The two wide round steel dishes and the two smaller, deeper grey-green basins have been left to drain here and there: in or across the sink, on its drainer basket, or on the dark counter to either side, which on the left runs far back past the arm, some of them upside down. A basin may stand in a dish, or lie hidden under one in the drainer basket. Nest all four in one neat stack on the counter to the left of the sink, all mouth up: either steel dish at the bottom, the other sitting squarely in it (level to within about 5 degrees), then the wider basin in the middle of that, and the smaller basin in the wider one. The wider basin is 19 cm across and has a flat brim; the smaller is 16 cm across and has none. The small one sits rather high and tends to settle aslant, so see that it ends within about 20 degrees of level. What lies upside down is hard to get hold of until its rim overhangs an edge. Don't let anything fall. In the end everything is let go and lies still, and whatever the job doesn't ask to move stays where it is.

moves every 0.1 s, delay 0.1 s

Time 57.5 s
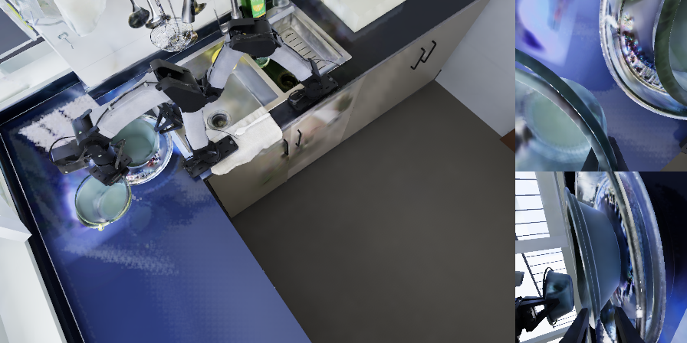C567 R397733388424533444530594516028 L381715337483598492557516580007

R540482520511502486506 L521489570504509495494
R544481520515504483500 L522491569503509496494
R546472519518505483500 L522494567502510497494
R546464520519505485500 L522497565502511497494
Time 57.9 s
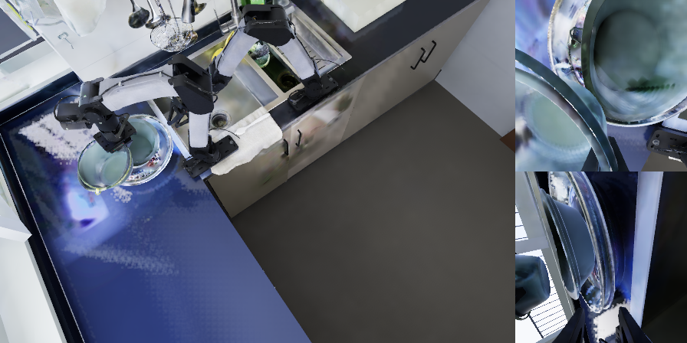C567 R411732395432555451549583525034 L383710365483599500573513567007

R553460523521505486500 L519506554501511498494
R559461524522504486500 L516513545501510498494
R565457524522502487500 L513519528500507499494
R569453525523501488500 L508520518500505501494
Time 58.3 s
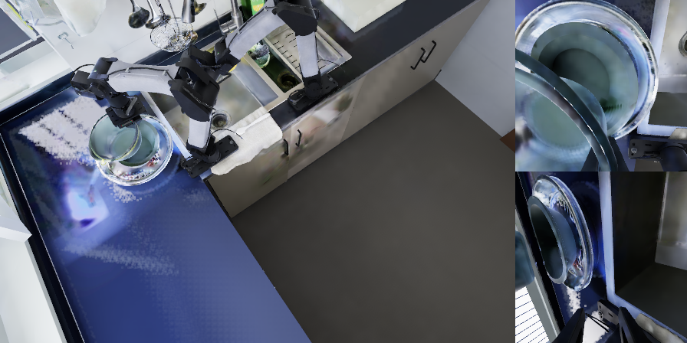C567 R428724403442574465564568537034 L389713382489599504584507553007

R569447527522500490500 L504517508500501501494
R569443528522499492500 L502513503500500502494
R560444525519499495500 L499506500500499503494
R553447522516499497500 L499503500500499503494
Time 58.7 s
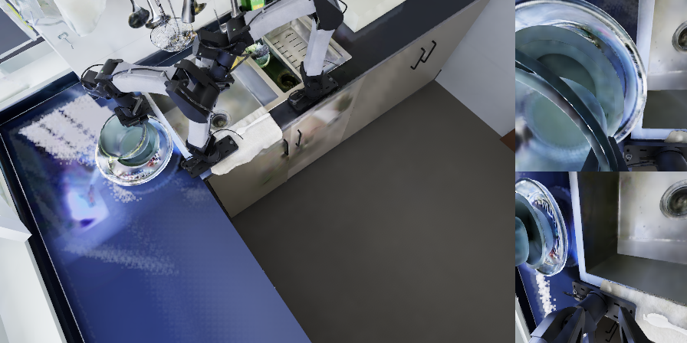C567 R446713409451584478570553548034 L390718384491600503585506552007

R534455515511499501500 L498500501500499503494
R519459509507500505500 L499499500500499503494
R509468505504499507500 L499499500500499503494
R504472502503499508500 L499499500500499503494
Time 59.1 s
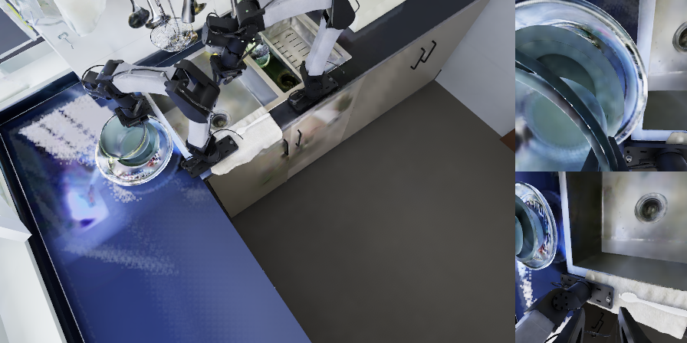C567 R456705414455588486572545553034 L390719384491600503585506552007

R501473501502499508500
R500473501501500509500
R499472500501500509500
R498472500501500510500
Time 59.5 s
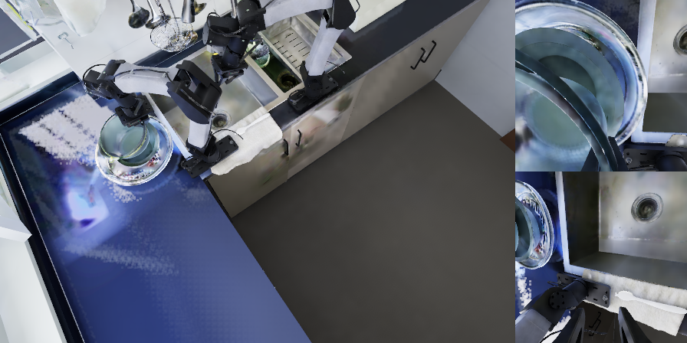C567 R457704414456589487572544553034 L390718385489599504585507553007

R498475500501500509500
R499485500501500506500
R498495500
hold
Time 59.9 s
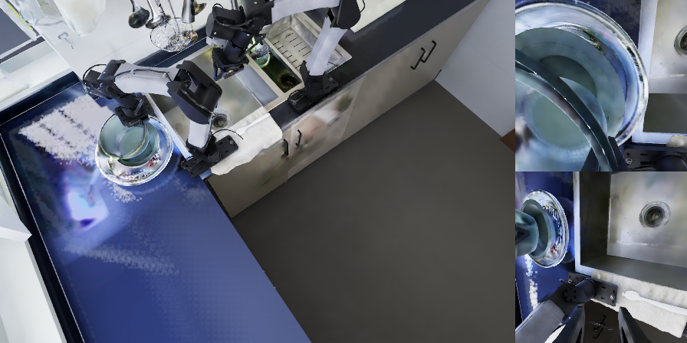C567 R457698414449585487568549554034 L390718384489599504585508553007

R498501500
R498501499
R498501499
R498501499
R499501499
R499501499
R499502499
R499502500
R499502500
R499501500
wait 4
L500503501
L500505503499500501494
L500507504
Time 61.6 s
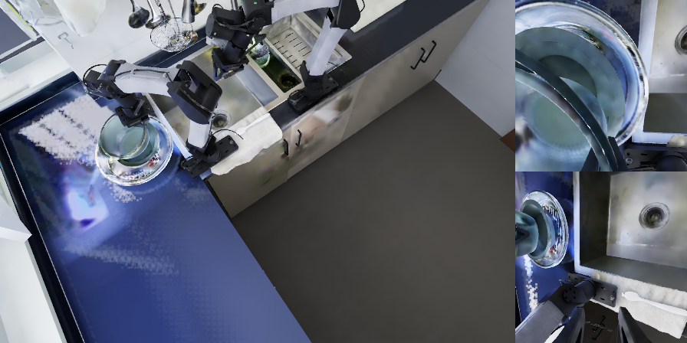C567 R457698414449585488568549554034 L390719385489599503585508552007

L499508504499499503494
L497506502499499503494
L496506501
L495506501
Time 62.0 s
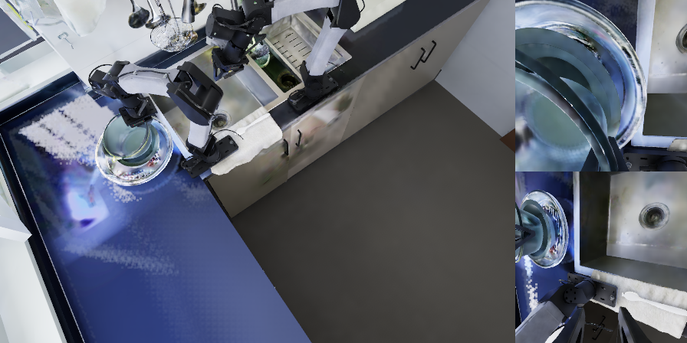C567 R457698414449585488568549554034 L391722386488599502585509551007

L496507501
L497508501
L497508500
L497507500
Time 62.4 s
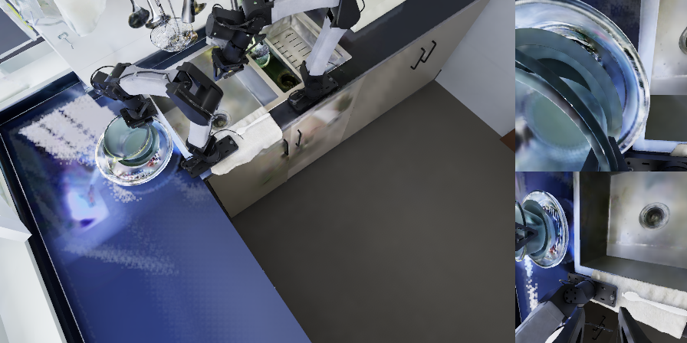C567 R456698414449585488568549554034 L391724386488599502585510551007

L497508500
L496508501
L496508500
L498509500
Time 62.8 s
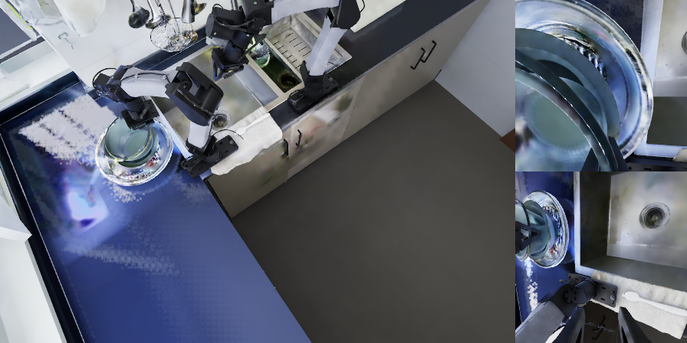C567 R456698414449585488568549554034 L390726386486599502585511551007

L500512500
L501513500
L502514500
L500500500500500500494
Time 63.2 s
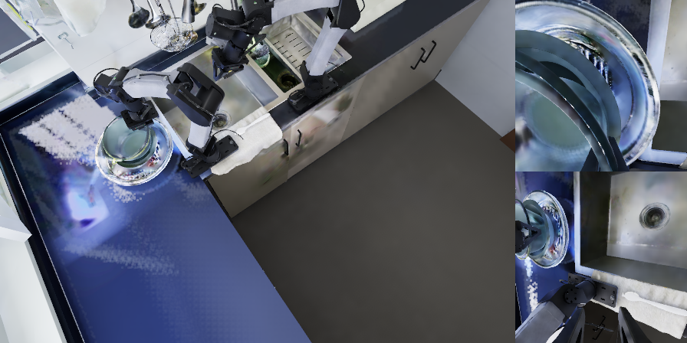C567 R456698414449585488568549554034 L389727386482598502585514551007

L500500500
hold
hold
L501500501500500499520
L501500500500500499520
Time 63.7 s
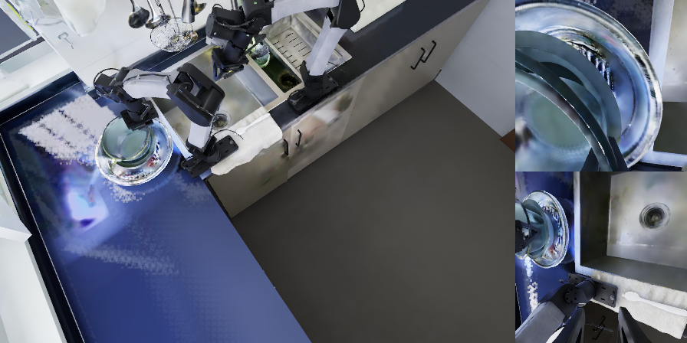C567 R456698414449585488568549554034 L389727386482598502585515551009

L501500500500500499515
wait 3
L505494498499500498500
L511488496499500496500
L514475494498500495508
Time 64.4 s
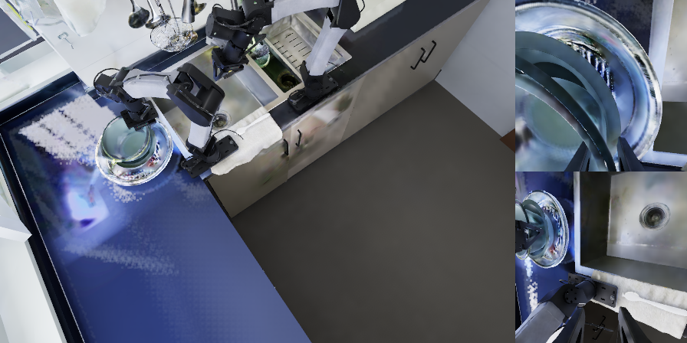C567 R456698414449585488568549554034 L389726385483598501585514551026

L515464494498500495508
L513454495499500497516
L513450495499500497512
L511454496500500498517
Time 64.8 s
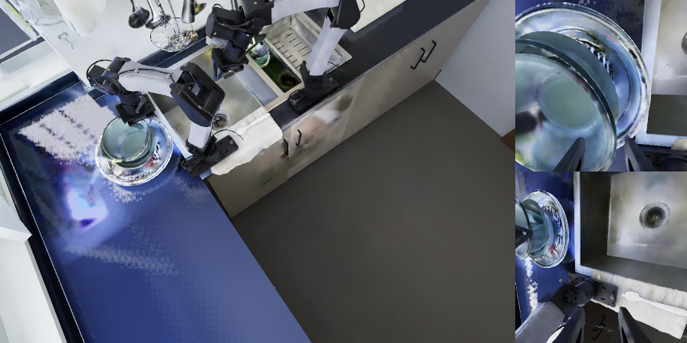C567 R456698414449585488568549554034 L390715385483599501585514551042

L509460497500500499511
L506473497500500498510
L503481498500500499505
L503491499
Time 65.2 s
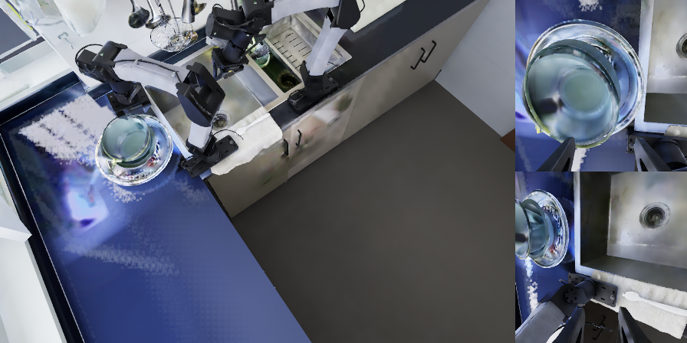C567 R456698414449585488568549554034 L389702386480598503584516552059

L503496499
L503499499
L502499499
L502498499
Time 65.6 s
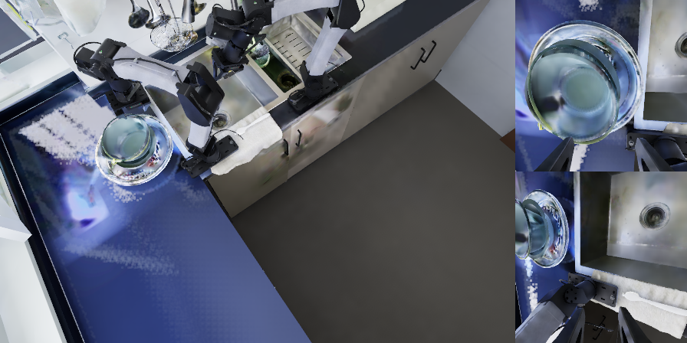C567 R456698414449585488568549554034 L390701385480598502584516552059

L502498499
L502498499
hold
hold
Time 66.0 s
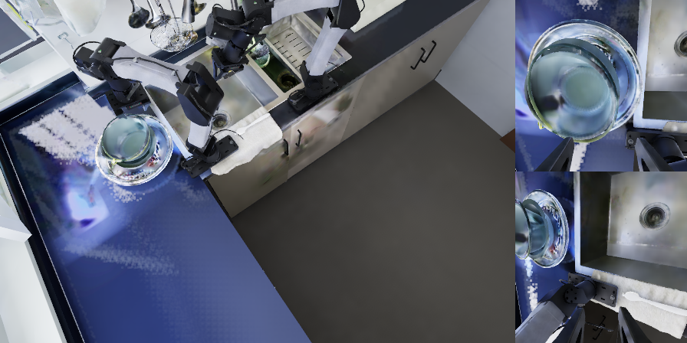C567 R456698414449585488568549554034 L390701385481598502584515551059

hold
hold
hold
hold
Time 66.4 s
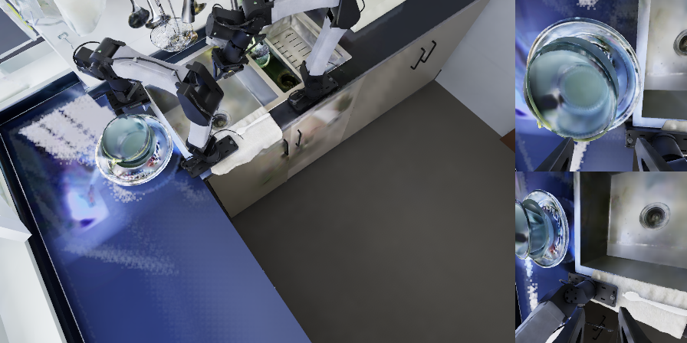C567 R456698414449585488568549554034 L390701385482598502584515551059

hold
hold
hold
hold
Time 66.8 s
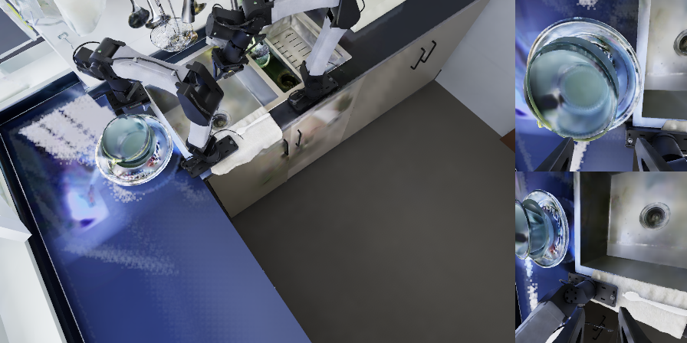C567 R456698414449585488568549554034 L390701385482598502584515551059

hold
hold
hold
hold
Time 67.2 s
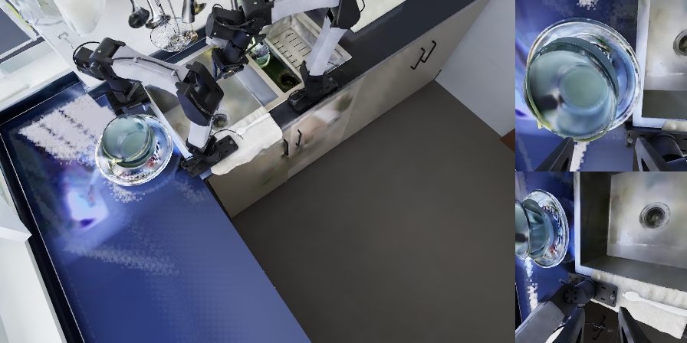C567 R456698414449585488568549554034 L390701385482598502585515551059

hold
hold
hold
hold
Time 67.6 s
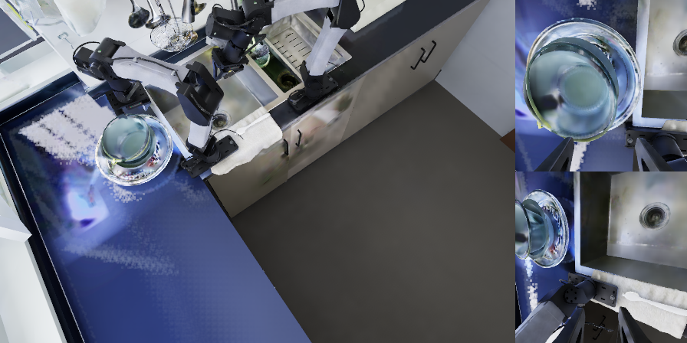C567 R456698414449585488568549554034 L390701385482598502585515551059

done
